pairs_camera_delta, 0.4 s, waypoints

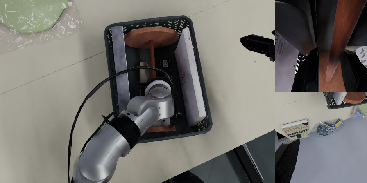R 239 -106 598, -47 -33 82, -88 24 -41, 83. L 46 -23 807, -3 -27 96, -100 5 -2, 22. Camera 833, 0 -26 -97

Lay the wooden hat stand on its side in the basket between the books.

R: position x=+0 y=+0 z=+0 rotation rx=+0.0 ry=+0.0 rz=+0.0 grip=+1 | L: position x=-12 y=-12 z=-79 rotation rx=+1.0 ry=+3.1 rz=-0.8 grip=+1
